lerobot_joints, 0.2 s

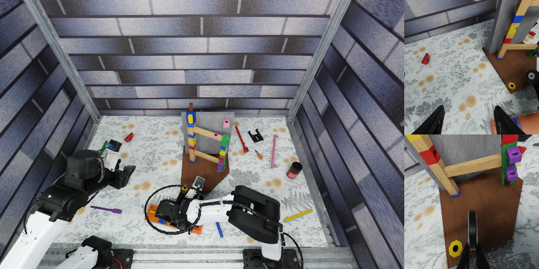R joints 72 108 61 -29 64 93, 248 -21 77, 88 -17 -44, -32 -91 -27, 9. L joints -18 46 55 -44 2 6, 252 216 258, 76 -29 -59, -40 -92 -6, 60. Camera -122 -53 875, 64 0 -77, 0 -100 0
{"right_j1.pos": 72.5, "right_j2.pos": 108.2, "right_j3.pos": 60.6, "right_j4.pos": -29.3, "right_j5.pos": 63.7, "right_j6.pos": 93.3, "right_grip.pos": 10, "left_j1.pos": -17.8, "left_j2.pos": 45.6, "left_j3.pos": 54.7, "left_j4.pos": -44.5, "left_j5.pos": 2.5, "left_j6.pos": 6.1, "left_grip.pos": 63}

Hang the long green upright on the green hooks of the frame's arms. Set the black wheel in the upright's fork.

{"right_j1.pos": 67.5, "right_j2.pos": 117.7, "right_j3.pos": 64.2, "right_j4.pos": -43.3, "right_j5.pos": 71.7, "right_j6.pos": 100.9, "right_grip.pos": 0, "left_j1.pos": -16.7, "left_j2.pos": 45.8, "left_j3.pos": 54.5, "left_j4.pos": -43.1, "left_j5.pos": 0.8, "left_j6.pos": 0.8, "left_grip.pos": 65}
